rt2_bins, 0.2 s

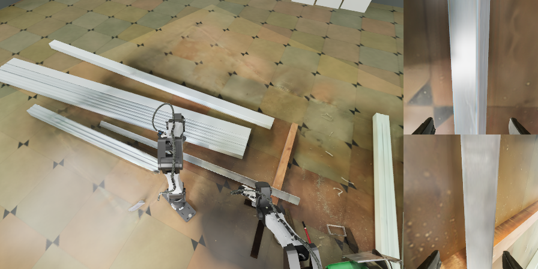R 326 37 65, 61 32 -72, 67 27 69, 61. L 185 531 65, -7 16 -99, 94 35 -1, 72. Camera -164 -40 1095, 41 42 -81, 72 -70 0

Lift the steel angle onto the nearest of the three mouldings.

0 136 134 120 127 128 129 91 126 130 116 128 128 128 62
